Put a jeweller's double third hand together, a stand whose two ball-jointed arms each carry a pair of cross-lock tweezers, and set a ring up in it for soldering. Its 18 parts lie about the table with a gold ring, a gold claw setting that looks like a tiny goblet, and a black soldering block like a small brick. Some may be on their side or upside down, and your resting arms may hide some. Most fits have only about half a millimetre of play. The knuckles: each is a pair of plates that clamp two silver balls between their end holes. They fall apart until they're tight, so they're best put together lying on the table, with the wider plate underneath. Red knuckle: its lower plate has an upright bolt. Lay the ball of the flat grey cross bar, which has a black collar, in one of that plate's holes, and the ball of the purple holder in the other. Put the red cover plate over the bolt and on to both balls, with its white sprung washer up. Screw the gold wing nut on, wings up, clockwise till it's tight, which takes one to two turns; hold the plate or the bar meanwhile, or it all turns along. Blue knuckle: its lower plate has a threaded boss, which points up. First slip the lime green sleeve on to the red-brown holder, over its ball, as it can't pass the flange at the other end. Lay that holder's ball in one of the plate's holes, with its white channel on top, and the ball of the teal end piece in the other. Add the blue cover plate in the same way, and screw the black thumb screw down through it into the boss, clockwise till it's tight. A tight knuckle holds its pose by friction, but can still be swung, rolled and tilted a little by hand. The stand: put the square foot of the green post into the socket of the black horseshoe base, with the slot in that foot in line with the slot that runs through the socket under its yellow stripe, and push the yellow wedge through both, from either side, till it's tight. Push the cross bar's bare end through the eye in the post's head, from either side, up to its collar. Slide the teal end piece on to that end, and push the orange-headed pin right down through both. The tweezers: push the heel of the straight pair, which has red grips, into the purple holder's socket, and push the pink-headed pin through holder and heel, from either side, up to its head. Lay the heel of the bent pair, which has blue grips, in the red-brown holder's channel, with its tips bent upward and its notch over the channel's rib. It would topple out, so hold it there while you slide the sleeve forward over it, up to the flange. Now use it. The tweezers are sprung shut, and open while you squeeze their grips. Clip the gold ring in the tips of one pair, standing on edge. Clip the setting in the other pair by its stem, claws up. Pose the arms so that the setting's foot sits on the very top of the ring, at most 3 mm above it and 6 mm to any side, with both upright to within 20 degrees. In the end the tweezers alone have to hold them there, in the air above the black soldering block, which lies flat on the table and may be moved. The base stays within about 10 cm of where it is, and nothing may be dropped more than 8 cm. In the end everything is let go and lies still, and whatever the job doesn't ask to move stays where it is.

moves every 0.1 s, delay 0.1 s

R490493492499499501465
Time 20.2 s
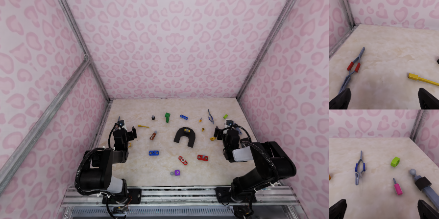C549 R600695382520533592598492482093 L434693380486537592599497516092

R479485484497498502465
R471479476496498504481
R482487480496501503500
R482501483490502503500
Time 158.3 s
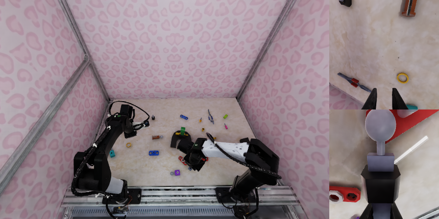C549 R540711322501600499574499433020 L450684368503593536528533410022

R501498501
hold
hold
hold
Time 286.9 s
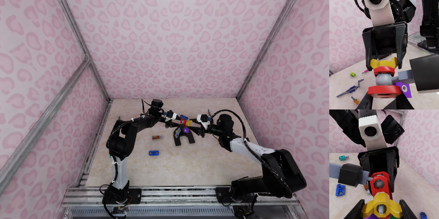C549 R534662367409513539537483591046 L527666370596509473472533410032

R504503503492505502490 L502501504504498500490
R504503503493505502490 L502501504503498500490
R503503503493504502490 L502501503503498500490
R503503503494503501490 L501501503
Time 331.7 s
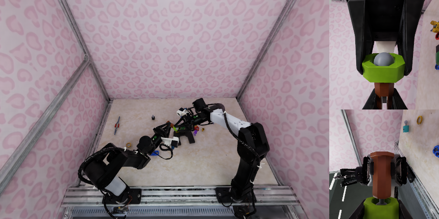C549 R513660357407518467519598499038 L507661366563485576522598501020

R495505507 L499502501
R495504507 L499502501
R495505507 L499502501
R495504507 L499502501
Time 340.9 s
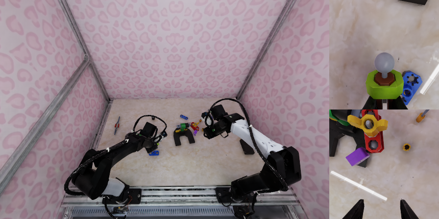C549 R565684363484594529589501545048 L481702354520592534549521415020

R504497505505504498500 L470505462475481508490
R503497504504503498500 L470504461475481509490
R502499502 L478502469481485507490
L479503471483487507490
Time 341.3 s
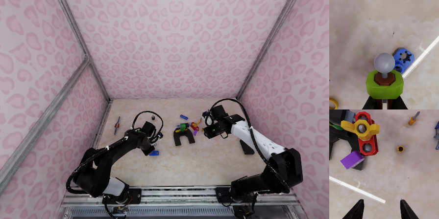C549 R567684364488593534591497542048 L474703346509598517561508421020

L481504472485488507490
L481504474485488507490
L484503478488490506490
L488504484491492504490
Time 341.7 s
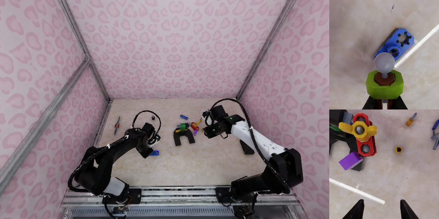C549 R567683364489593535591496541048 L470705340503600506568502427021

L492505489494495503490
L493508491495496503490
L493510491495497503490
L493512490496497502490
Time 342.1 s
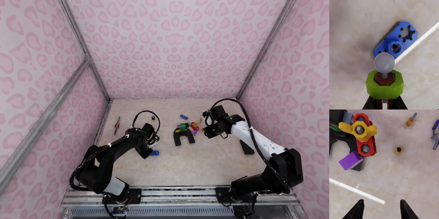C549 R567683364489593535591496541048 L469706339502600503571501429021

L493512490496497502490
L493510491496498502490
L494507492496498502490
L494504492496498502490
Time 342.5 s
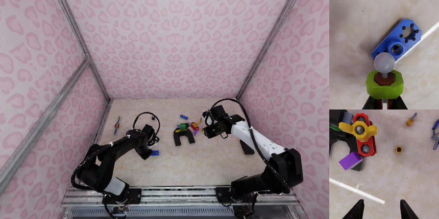C549 R567683364489593535591496541048 L469709338502600502571501430020

L493503491496498502490
L493503490496498503490
L493503490496498503490
L494503491496498502490
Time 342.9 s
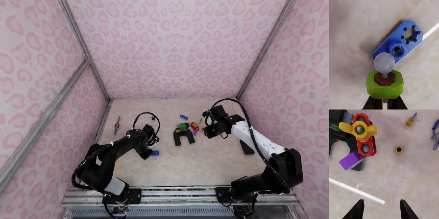C549 R567683364489593535591496541048 L469709338502600502571501430020

L495502493497499502490
L496501495
L498500496
L498500498
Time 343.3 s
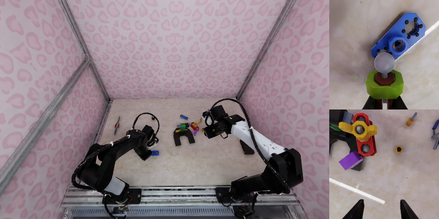C549 R567683364489593535591496541048 L468710337500600500572500431020

hold
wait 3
L500504501
L500507501
L500509501
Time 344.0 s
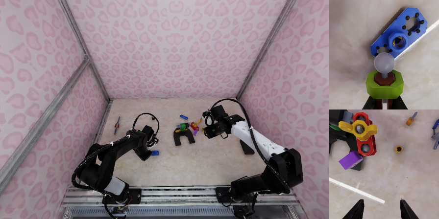C549 R567684364489593535591496541048 L467710336499600499572500431020

L501506504
L502505505
L503506506
L502507505
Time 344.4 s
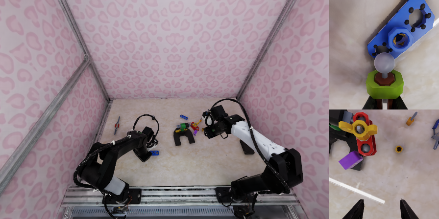C549 R567684364489593535591496541048 L466712335499600498572499431020

L502506504
L502504503
L501503501
L500502500
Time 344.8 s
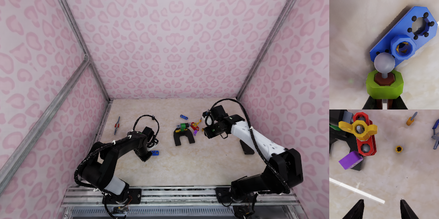C549 R567684364489593535591496541048 L467713337500600500572500431020

L500502500
L500502500
L500502500
L500502499
L500502499
L500502499
L500502499
L500502499
L500502499
L500502499500500500514
L500502499500500500512
L500491499500500500510
L502476503
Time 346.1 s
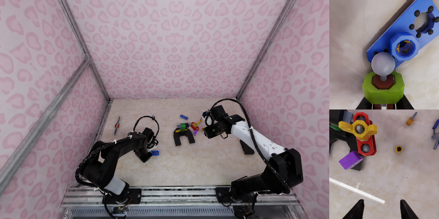C549 R567684364489593535591496541048 L466715336499600498572500431032

L503464504
L503457506503500498500
L503464505503500498500
L502475502
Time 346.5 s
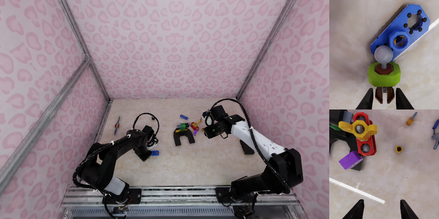C549 R567684364489593535591496541048 L467709336499600498572500431032

L500484500
L501486502
L502486504504500499500
L503486506504500499500
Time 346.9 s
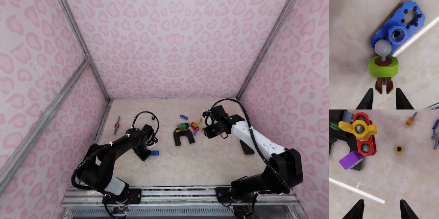C549 R567684364489593535591496541048 L466707335498600496573499431032

L503488506504500498500
L503492504503500499500
L501497501
hold
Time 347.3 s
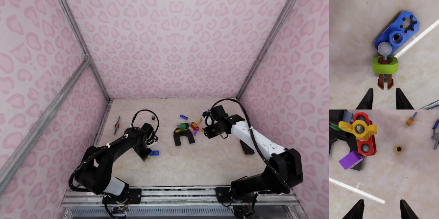C549 R567684364489593535591496541048 L467704337500600500573500431032

hold
hold
hold
L491499507499492500516
L481499513497484501516
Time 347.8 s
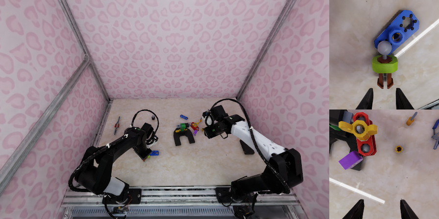C549 R567684364489593535591496541048 L467704337499600499573500431035

L471499516496477501509
L467502514494475502500
L466504509492475502500
L466504508492475502500
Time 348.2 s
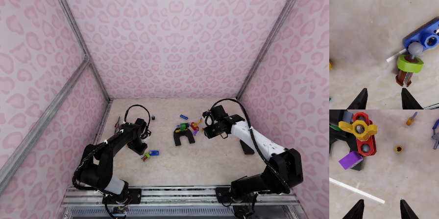C549 R567684364489593535591496541048 L458703343499600498586500449047

L466504506492475501500
L465504504491474501500
L464504502491474501500
L464504500491474500500
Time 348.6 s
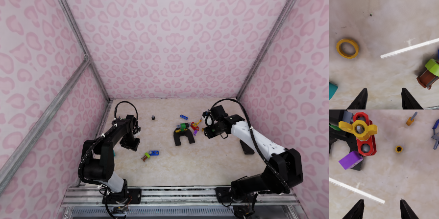C549 R567684364489593535591496541048 L446702347499600493596499473047

L464504497491474500500
L464504495491474500500
L464505493491474499500
L464505492490475499500
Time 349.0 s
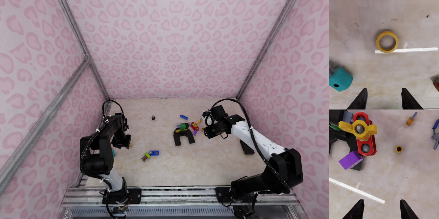C549 R567684364489593535591496541048 L434702349501599487600499501047

L467505490491476498500
L473505489491479498500
L479505488492482498500
L489505490493488498500
